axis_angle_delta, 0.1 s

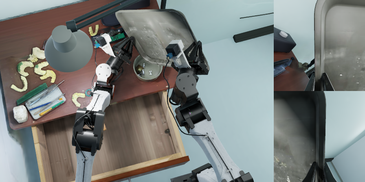R 400 -284 377, 83 -56 -2, -42 -64 64, 14. L 589 -115 138, 64 -74 18, -62 -37 69, 15. Camera 9 19 1354, 29 -8 -95, -27 -96 0

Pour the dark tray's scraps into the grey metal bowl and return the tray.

right position: -0.8 0.1 0.4; rotation: -0.95 -0.28 -0.15 1.2; gripper: 0.0
left position: -0.4 0.0 -0.1; rotation: -0.70 -0.71 -0.03 1.9; gripper: 0.0
